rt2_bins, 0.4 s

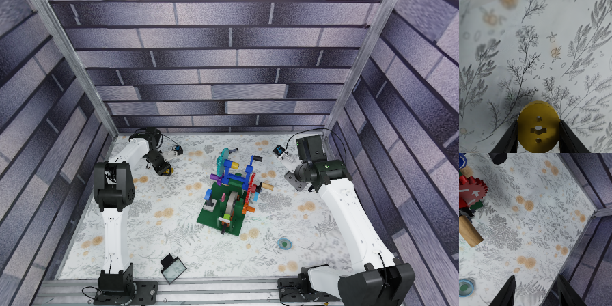R 316 -276 257, 55 -3 -83, 58 -71 41, 46. L 487 247 37, 11 -21 -97, -85 -52 2, 42. Camera -115 -36 903, 63 -1 -78, -2 -100 0

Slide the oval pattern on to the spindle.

0 128 128 128 128 128 128 130 127 128 128 128 129 128 255
